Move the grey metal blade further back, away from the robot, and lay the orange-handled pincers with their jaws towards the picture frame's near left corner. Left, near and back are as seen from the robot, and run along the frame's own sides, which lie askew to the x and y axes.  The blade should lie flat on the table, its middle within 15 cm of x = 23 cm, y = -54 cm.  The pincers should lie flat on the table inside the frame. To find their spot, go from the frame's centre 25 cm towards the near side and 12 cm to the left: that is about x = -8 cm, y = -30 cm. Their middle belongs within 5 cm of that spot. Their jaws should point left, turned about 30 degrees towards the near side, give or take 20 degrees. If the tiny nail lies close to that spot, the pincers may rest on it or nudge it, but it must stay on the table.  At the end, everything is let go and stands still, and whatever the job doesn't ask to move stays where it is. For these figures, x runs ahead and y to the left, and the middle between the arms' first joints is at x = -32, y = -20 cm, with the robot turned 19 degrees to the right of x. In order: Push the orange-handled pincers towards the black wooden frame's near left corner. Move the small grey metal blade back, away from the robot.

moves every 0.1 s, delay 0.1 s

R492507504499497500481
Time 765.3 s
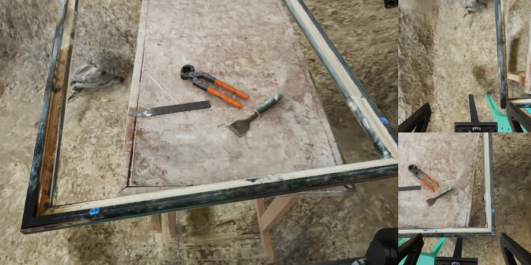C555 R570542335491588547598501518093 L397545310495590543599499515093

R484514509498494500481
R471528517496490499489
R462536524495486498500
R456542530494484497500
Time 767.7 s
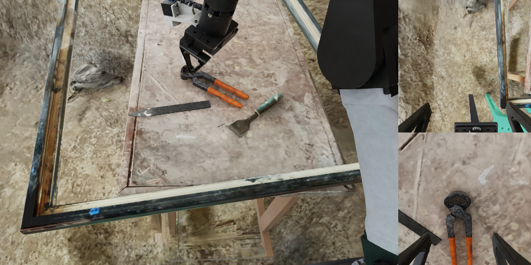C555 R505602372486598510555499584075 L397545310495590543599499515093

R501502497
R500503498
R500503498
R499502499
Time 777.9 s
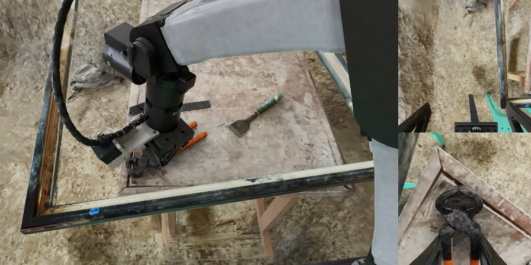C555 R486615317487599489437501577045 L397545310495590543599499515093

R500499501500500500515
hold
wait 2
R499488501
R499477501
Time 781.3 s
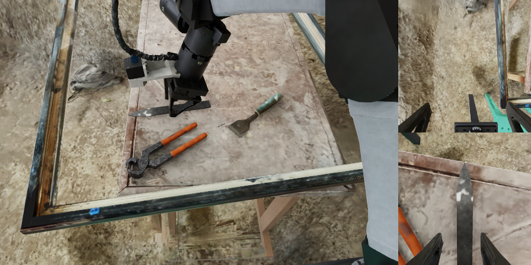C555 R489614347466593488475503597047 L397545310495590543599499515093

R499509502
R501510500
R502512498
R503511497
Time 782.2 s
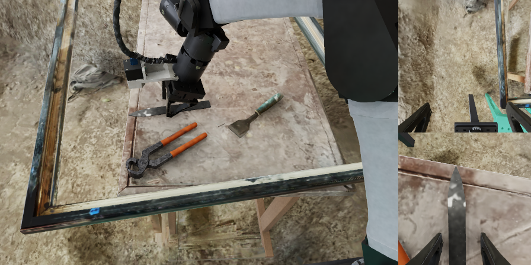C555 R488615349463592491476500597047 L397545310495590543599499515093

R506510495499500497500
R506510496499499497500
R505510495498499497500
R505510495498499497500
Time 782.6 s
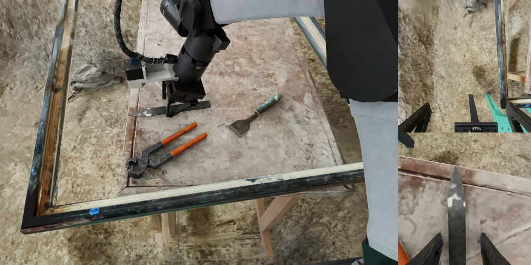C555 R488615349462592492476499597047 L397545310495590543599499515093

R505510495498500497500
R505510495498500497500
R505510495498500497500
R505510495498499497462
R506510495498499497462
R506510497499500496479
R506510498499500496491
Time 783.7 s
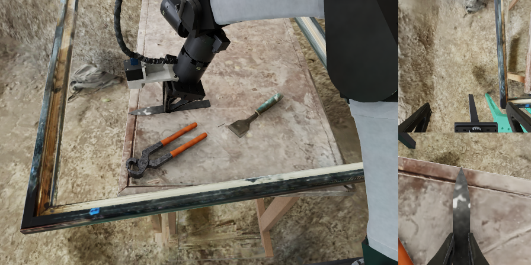C555 R488615348462592491476500597019 L397545310495590543599499515093

R507484499500500496490
R506472501500500497490
R507464504500500497490
R507458508
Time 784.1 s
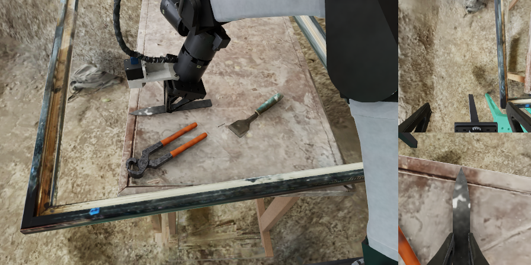C555 R488612348463592489476502597019 L397545310495590543599499515093

R507466506
R508477502
R509484501
R507485503
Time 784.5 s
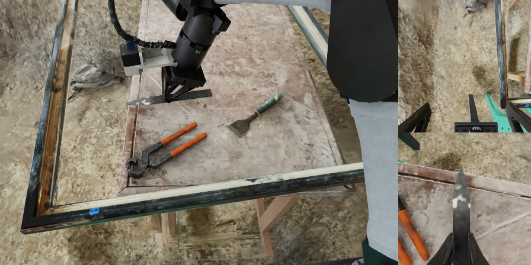C555 R488607348464593488476503597019 L397545310495590543599499515093

R506485504
R505484505503499500490
R504485505503499500490
R502486504503499501490
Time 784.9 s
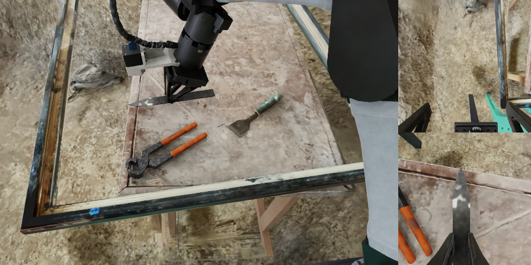C555 R489606349465593488476503597019 L397545310495590543599499515093

R500490502
R500493500
R499495500
R499497501
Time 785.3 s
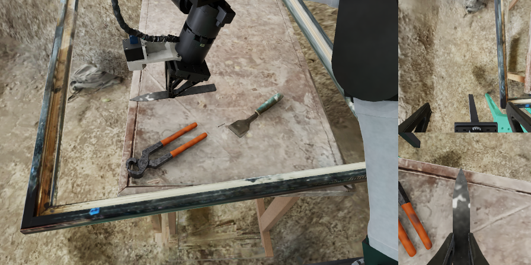C555 R490604349465593489475502597019 L397545310495590543599499515093

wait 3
R504500509500506500490
R509500518500511500490
R519500534500521500490
R525501546501529500490
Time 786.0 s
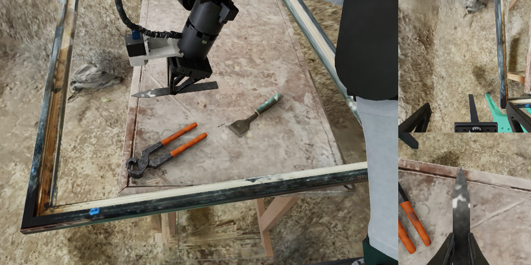C555 R492603353464593492482501598019 L397545310495590543599499515093

R530502554500535500490
R531505558500538499490
R529507561499539500490
R529514561498540499490
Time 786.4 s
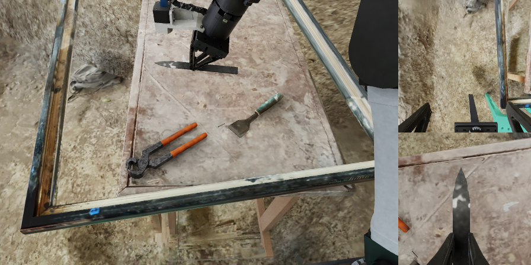C555 R503597370463593508517498598019 L397545310495590543599499515093

R531523559496540499490
R532526557495541499490
R528535548496536499490
R523544538496531499490
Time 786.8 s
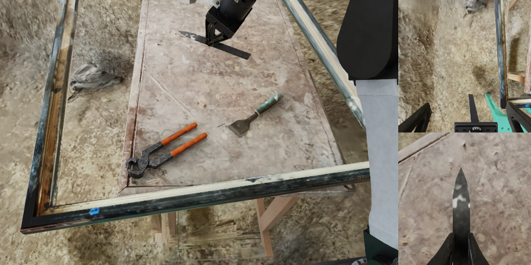C555 R511599387467592520549498587019 L397545310495590543599499515093

R513548521495520499490
R505546514497512500490
R500538509499507500490
R498534507500504500490
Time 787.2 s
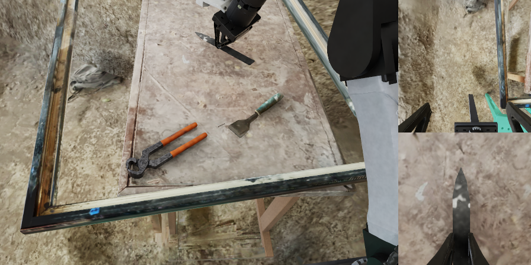C555 R517606393473593523565500576019 L397545310495590543599499515093

R498530505
R498527504
R499527502
R499527500497502499490
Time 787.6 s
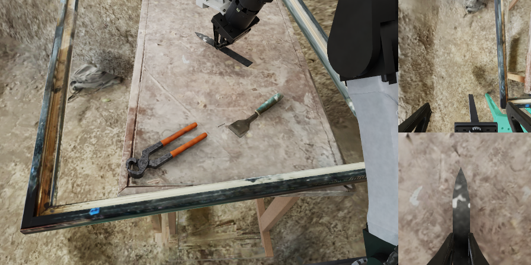C555 R516608395472593526566499575019 L397545310495590543599499515093

R500527500497502499490
R500526500497501499490
R500524499497501499490
R500518498
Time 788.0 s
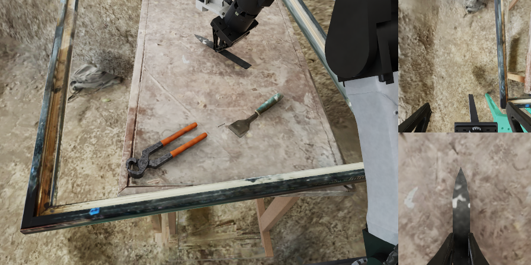C555 R516613395473593524567500574019 L397545310495590543599499515093

R500507500
hold
hold
hold
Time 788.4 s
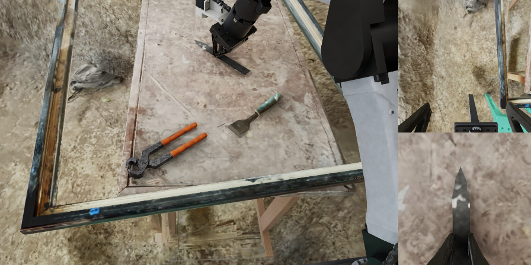C555 R516614395473593524567500574019 L397545310495590543599499515093

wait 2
R500501499499500500540
R500501499499500500540
R499500499500500500530
hold
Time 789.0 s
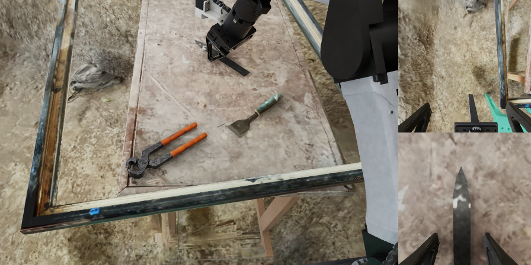C555 R516615395473593524567500574059 L397545310495590543599499515093

hold
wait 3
R500489499
R500479499
R503460495
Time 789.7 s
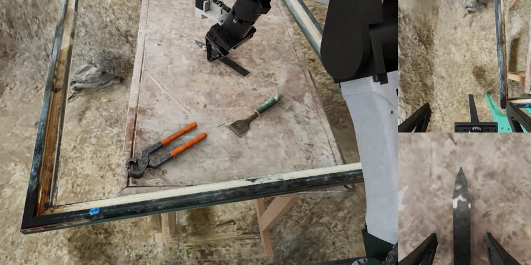C555 R517615395474594523567501574060 L397545310495590543599499515093

R505442492
R511432484
R518425476503500501500
R520429474504500501500
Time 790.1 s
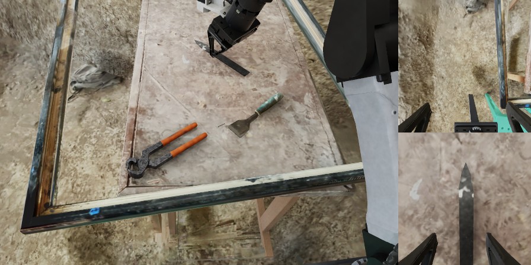C555 R518604390475595521568502574060 L397545310495590543599499515093

R519441476504499501500
R515464485
R510481491
R505489495
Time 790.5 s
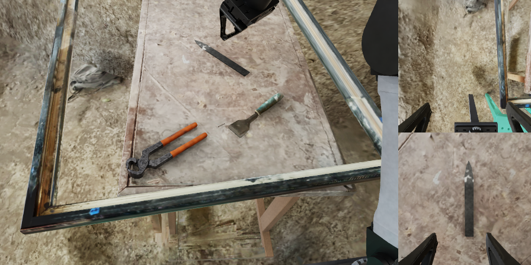C555 R522592385474594523568501573060 L397545310495590543599499515093

R504488497
R503487498
R503487498
R503487499
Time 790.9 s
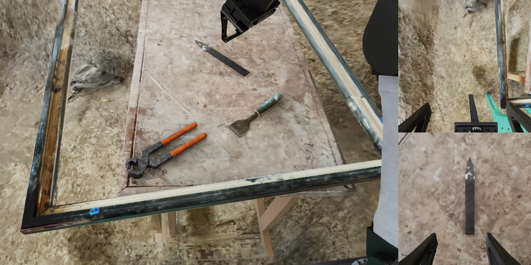C555 R522592385475594522567501574060 L397545310495590543599499515093

R502487500
R501489500
R499494500
R498498500
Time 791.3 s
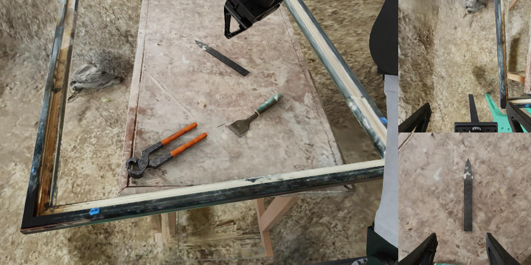C555 R523589385474594524567500574060 L397545310495590543599499515093

R498500500
R498501500
hold
hold
hold
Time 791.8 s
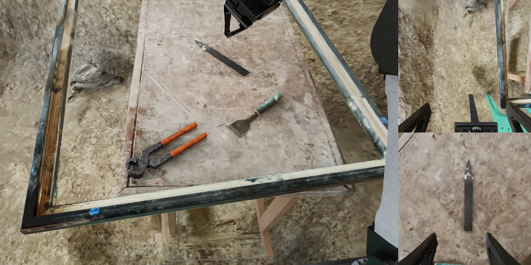C555 R523589385474594524567500574060 L397545310495590543599499515093

hold
hold
hold
hold
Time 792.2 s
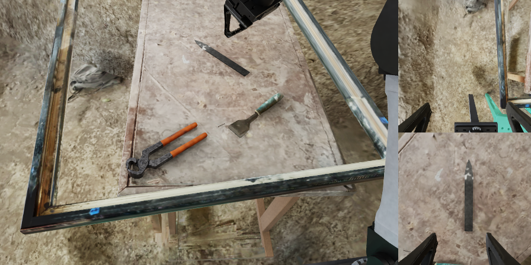C555 R523589385474593524567500574060 L397545310495590543599499515093

hold
hold
hold
hold
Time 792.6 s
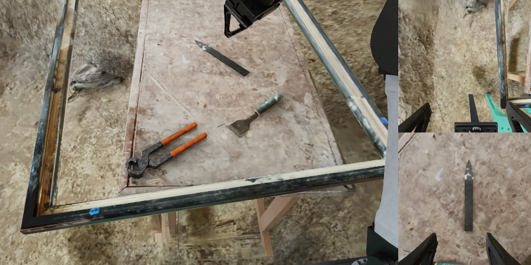C555 R523589385474593524567500574060 L397545310495590543599499515093

hold
hold
hold
hold
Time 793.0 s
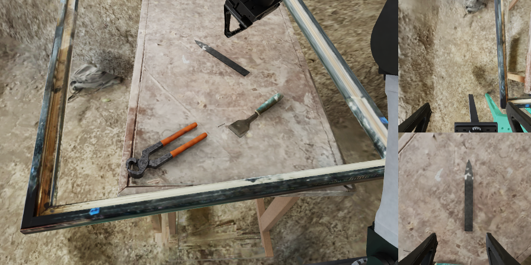C555 R523589385474593524567500574060 L397545310495590543599499515093

done
